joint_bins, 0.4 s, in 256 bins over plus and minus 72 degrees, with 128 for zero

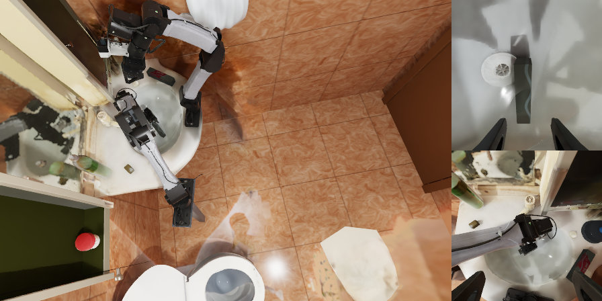R joints 12 60 98 -90 0 0, 192 -183 348, 58 14 -81, 22 -97 -1, 92. L joints -55 145 110 -59 17 -8, 214 -168 -61, -29 -9 -95, -70 -66 27, 50. Camera -188 382 1058, 2 -35 -94, -100 -4 0

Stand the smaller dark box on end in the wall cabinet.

128 128 128 128 128 128 254 127 131 123 141 127 126 132
